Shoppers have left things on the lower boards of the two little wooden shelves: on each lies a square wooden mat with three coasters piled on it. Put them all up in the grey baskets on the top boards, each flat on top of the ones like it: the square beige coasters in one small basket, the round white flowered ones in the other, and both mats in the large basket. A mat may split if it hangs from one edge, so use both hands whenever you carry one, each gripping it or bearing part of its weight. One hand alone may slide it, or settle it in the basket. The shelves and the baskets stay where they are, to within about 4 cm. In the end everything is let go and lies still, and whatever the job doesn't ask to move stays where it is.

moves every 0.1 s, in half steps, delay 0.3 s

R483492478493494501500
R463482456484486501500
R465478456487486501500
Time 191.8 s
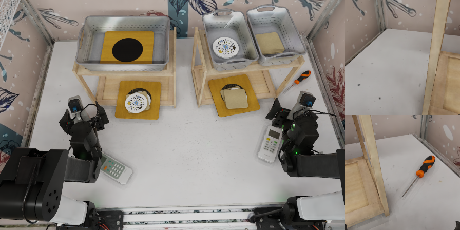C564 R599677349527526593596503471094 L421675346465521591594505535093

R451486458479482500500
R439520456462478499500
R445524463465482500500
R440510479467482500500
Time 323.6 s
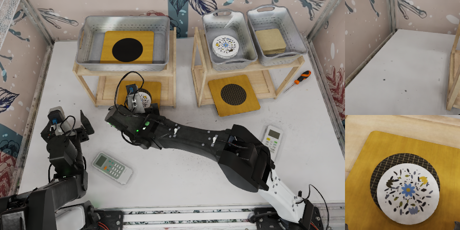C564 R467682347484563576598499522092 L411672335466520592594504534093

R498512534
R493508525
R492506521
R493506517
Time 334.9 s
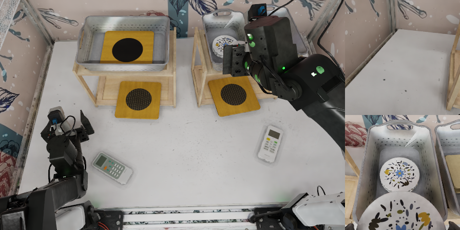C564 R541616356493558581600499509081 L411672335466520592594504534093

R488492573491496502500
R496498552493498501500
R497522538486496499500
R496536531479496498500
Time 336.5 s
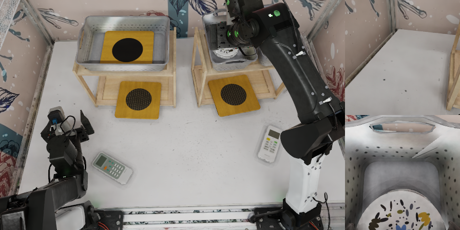C564 R538635382494579561599500510081 L411672335466520592594504534093

R500506497
R502504496
R502504496
R502504496
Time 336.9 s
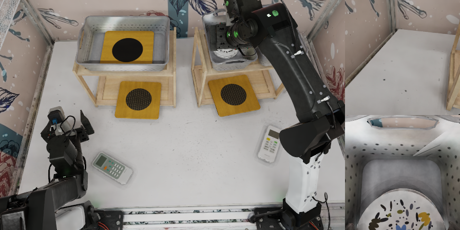C564 R538636382494580560599500510081 L411672335466520592594504534093

R500504494
R502504496
R502504496
R500504494
R502504496
R502504496
R502504496
R502504496
R500504494
R500504494
R502504496
R502504496
R502504496
R502504496
R500504494
R502504496
R500504494
R502504496
R502504496
R502504496
R500504494
R500500494497500500514
R502496496497500500507
R500460494510500502500 L521476502499510511500
R500432492520500501500 L541454503499520523500
R502404487530500503500 L556442506498526531500
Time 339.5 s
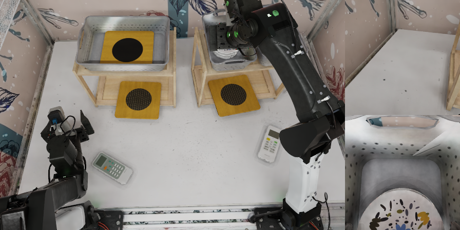C564 R538636382494580560599500510087 L411672335466520592594504534093

R508376482541502503500 L563452507494530535500
R509370481542502505500 L551482508486524529500
R515382457542502505500 L545498505484520528500
R521406440537502505500 L545498505486520526500
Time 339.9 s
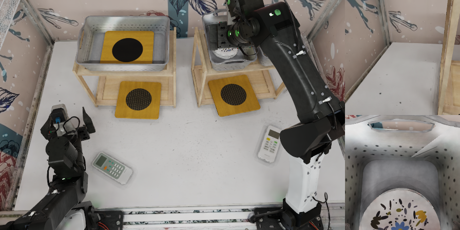C564 R539634382494579561599500510089 L417663335472512595596512527093

R528428424532502503500 L551490505492522526500
R518424451534502505500 L535486506495516521500
R518424454535502506500 L537486505498516521500
R521432449534502505500 L541488506496518522500
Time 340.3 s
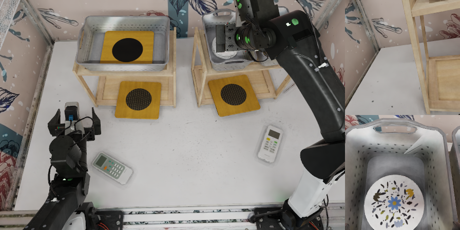C564 R542626373493573568599499510089 L424661335481514597595525515093

R528444429530502503500 L551484505497522524500
R523438445528502504500 L538484506499518520500
R525436445532500503500 L539486505500518521500
R531448442533496500500 L545490505499520523500
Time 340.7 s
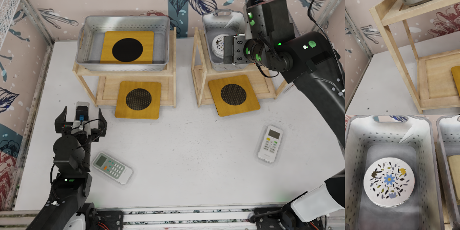C564 R545623363493568573599499511089 L430660336488515598593535507093

R536464427531494496500 L555492504499522525500
R525456450528496499500 L541490503499516520500
R527462465532486493500 L549492504500520524500
R533482473532476485500 L561494505500524530500
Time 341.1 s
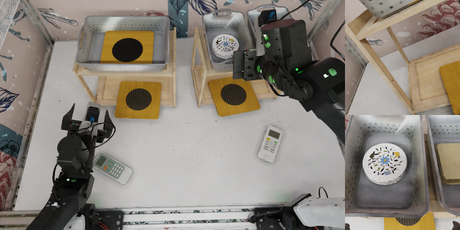C564 R550622351491562578599498513089 L436660336496515599590544497093

R538510476528466475495 L579496504501530537500
R533506486530460473495 L585496504502532538500
R520498501533454473494 L586494503504530540500
R511500509531450472494 L588490502506530540500
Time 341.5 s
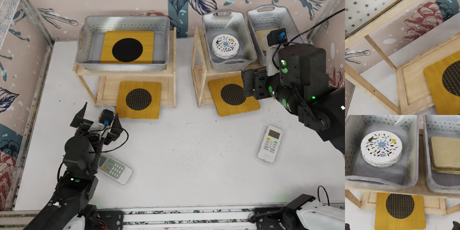C564 R555625343489558581597491520088 L445661335506516598582555486093

R498486510528460480495 L559482503509518527500
R495484510528460480494 L556486503507516526500
R498486510531458480494 L564488502507518526500
R498486504528464483500 L556488503507516523500
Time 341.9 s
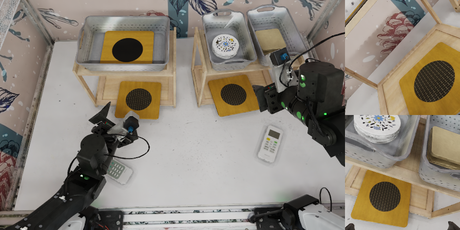C564 R563633342483556581590476536080 L460664334522521595566569469093

R505490506526466482494 L564490502506518524500
R501488507528460480495 L568492501507518526500
R500488506526464482500 L565492500506518522500
R505494506528464480495 L569496499504518526500
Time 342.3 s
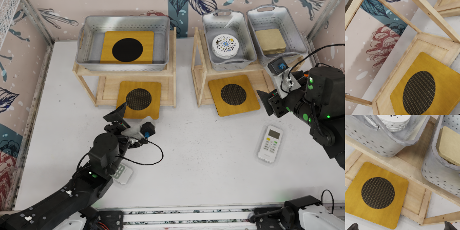C564 R566638343476555580581466548073 L469665333530524592552577463093

R500496506528460477495 L572498499504520526500
R498494504526464482500 L565498500503516524500
R503496506527462479495 L568506498502518526500
R502504509527458476495 L571512495500520530500
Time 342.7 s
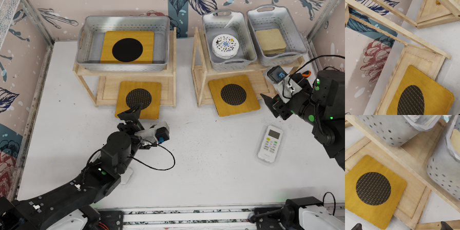C564 R568643343469554578569456557067 L480665332537527589538583459093

R502506509524464479500 L564510496500518527500
R501514507522462477494 L567512496499518528500
R503514506524460476495 L571514498498520531500
R503510506522464480500 L565514498499518528500
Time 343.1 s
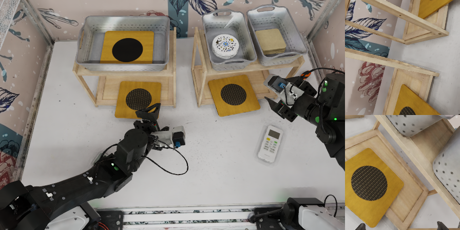C564 R572646344463553577555446563062 L492666331544531584522587456093

R503514506521462478494 L568512501499520528490
R501518504522460477495 L572514502498520531490
R503516503521464478500 L569512505499520528495
R503520503521462478495 L572510508497520530484
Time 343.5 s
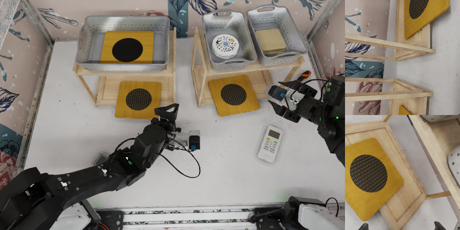C564 R575652344458553574540438568056 L504667331549537579506589455091

R503520503521462478495 L573510512496522531484
R504520504521464478500 L576508512494522529491
R506528503520462477494 L579514515494524529478
R506534503520462477495 L577524517494526532478
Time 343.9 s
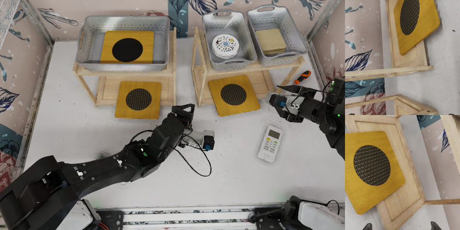C564 R577657345453554570523431569049 L515667333551543575491589455073

R506538503519462480500 L576528518494526532488
R503544506519468483500 L556546511493520528493
R497544506518472487500 L537556502493516519494
R494542505515478489500 L523564498493512517500
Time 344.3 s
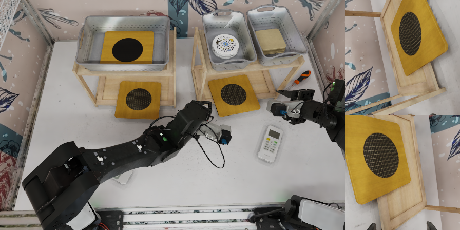C564 R581664346449556565505427568043 L528666338553549569476587457047

R494530505513482494500 L520554498494510511500
R494520505513486496500 L517538501497508506500
R494516505510490499500 L515522502
R491516502508492500500 L514514504
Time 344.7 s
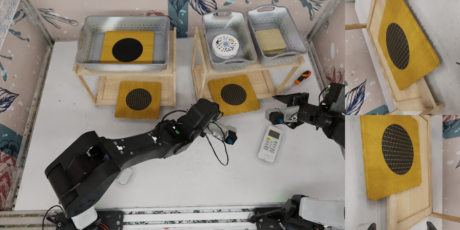C564 R582673347446558561493424565043 L533674340552556565464583457041

R491514502507494502500 L514514504
R493512501506494503500 L513518502
R491510502506494503500 L510522499
R491512502504496504500 L507524499
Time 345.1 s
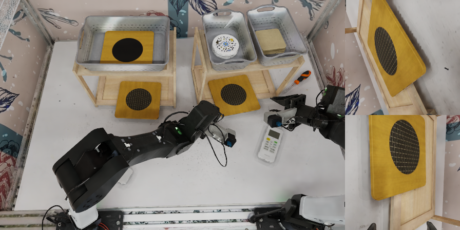C564 R582677348446557561489423563043 L534678340552558563461582457041

R492508500504496504500 L506522497
R490502498503496503500 L504520496
R490496498503496503500 L503520494
R490496498503496503500 L500520494
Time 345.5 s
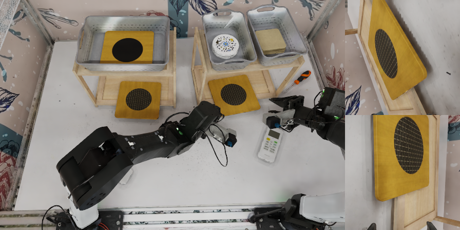C564 R582680348446557562489422562043 L535679341553556563462583458041

R490496498503496503500 L500520494
R490496498501496504500 L500520494
R490496495501496504500 L500522494
R490496495501496504500 L500522494
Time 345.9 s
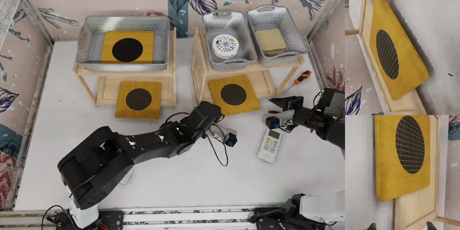C564 R582680348446557562488422561043 L535679341553556564462583459041

R490498495501496504500 L500522494
R490496495501496504500 L500520494
R490498495501496504500 L500522494
R490498495501496504500 L500520494
R490496495501496504500 L500520494
R490498495501496504500 L500520494
R490498495501496504500 L500520494
R490498495501496504500 L500520494
R490498495501496504500 L500520494
R490498495501496504500 L499514496
R490498495 L500506497
R493496498
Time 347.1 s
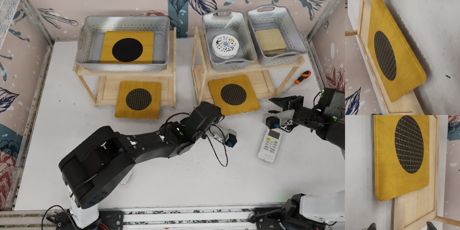C564 R582680348446556562488422561043 L535681341553556563462582458041

R494496500
R497496500
R497498500
hold
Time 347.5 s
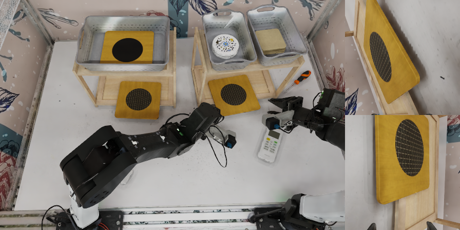C564 R582680348444556562489421561043 L535682340553557562461582458041

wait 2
R493516504501498499500 L508516503
R488534505503496497500 L515534508
R487552509 L521546511
R485556513504496496500 L525546515
R483540523509496492500 L533520524
R483528532513496488500 L541498533506498492500
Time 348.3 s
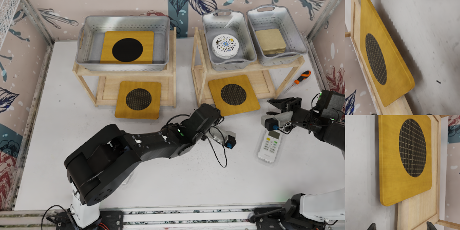C564 R581682348444555562489421560043 L535684341553558562461582458041

R483512537515496487500 L542484535506498492500
R485506537512498486500 L535484533503498494500
R488500535512500486500 L531486531
R490496539512500486500 L527488530
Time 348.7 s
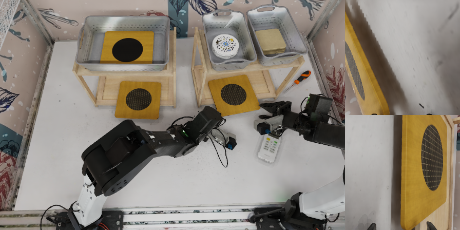C564 R577691349441555559485420559043 L539694343552559561460581457041

R489494542512500486500 L524492527
R491494546511500485500 L523498525
R498482540516502494494 L512488519502496490494
R506472530518504502494 L502478514504494478494
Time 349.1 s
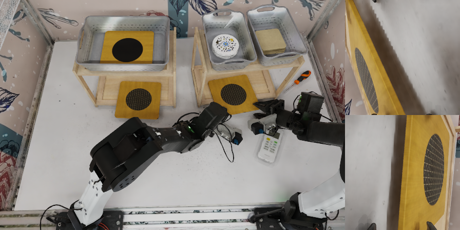C564 R573692352441555559480419555043 L544692347554556563462583458041

R510464520522504510488 L495466510507492466488
R506462513520502517488 L492456510511492458491
R505458509520502519488 L497440511512490451488
R504450510524500521491 L501428513514490447492
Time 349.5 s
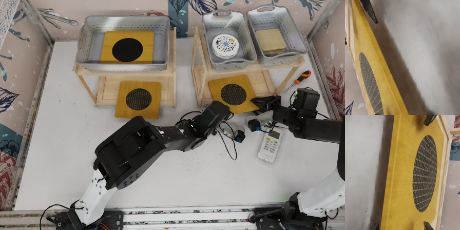C564 R571691355441552562477416549036 L546693349556554563465584459034

R502448509524500521488 L502422514516490446489
R502446509526500523490 L499420514516490446493
R502456511519500518490 L501436513512492460491
R501468513514500512492 L499456511507494472493
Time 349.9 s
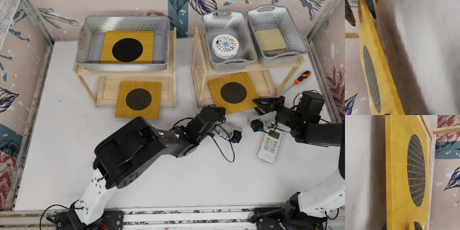C564 R572687355437542566485411542020 L544690348562541567483590461018

R499476511510500505494 L499472511504496483494
R500490506501500504495 L498494504499498493495
R501496504500502503495 L499502501499500499495
R501498504499500501495 L499504501497500500495
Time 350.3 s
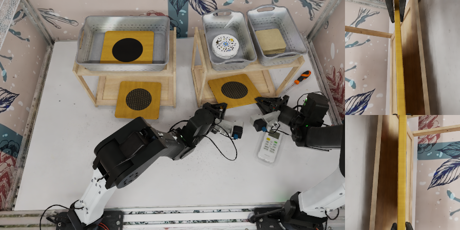C564 R572682356434531569492406534007 L545682350566524571501594467007

R500500503499500501495 L499506501499500501495
R500500503499500501504 L499506501499500501504
L499506501
L499506501
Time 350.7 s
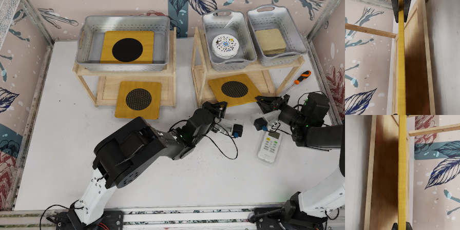C564 R572681356434529569493406533006 L545681350566522572504594467006

L499506501
L499506501
L499506501
L499506501
L497506500
L499506499
L499506499
L500506500
L499506499
L499506499
L499506499
L499506499
L499506499
L499506499
L499508499
L499508499
L499506499
L499506499
L499506499
L499506499
L499506499
L499506499
R504486486501502499500 L502492485
R507472472503502500500 L503478470503500503500
R501460445 L499466445
R497450425 L492456429
R496450436508500500500 L490456439505496506500
R492448437510498502500 L488454438507496505500
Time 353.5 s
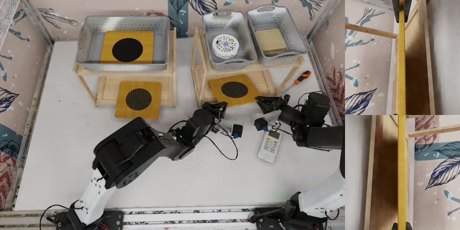C564 R572680355434530569493406534006 L545680349566522572505594466006

R489452431510498502500 L485458433505496506500
R489454431510498502500 L485460433505496506500
R489450429510498502500 L485456430507496505500
R488450427510498502500 L485458427505494506500
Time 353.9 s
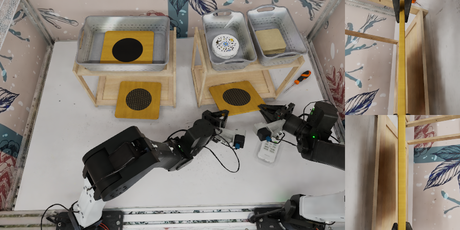C564 R571676344435531569493407535006 L544675338567522571505594466006

R488458430507498502500 L484464431505494506500
R485458427507498502500 L481464428504494507500
R483462424 L478468425504496507500
R482468430 L478472431502496509500
